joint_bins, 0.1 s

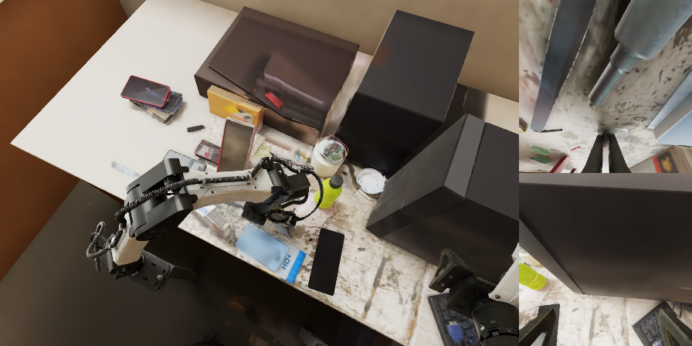R joints -18 51 64 -48 -14 -11, 273 -355 305, 83 -1 -56, 0 -100 1, 94. L joints -44 124 90 -66 -8 41, 272 77 17, -4 24 -97, -100 -7 3, 6. Camera 84 -32 794, 36 17 -92, 42 -91 0

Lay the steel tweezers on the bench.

128 128 128 128 128 128 255 128 128 128 128 128 128 0
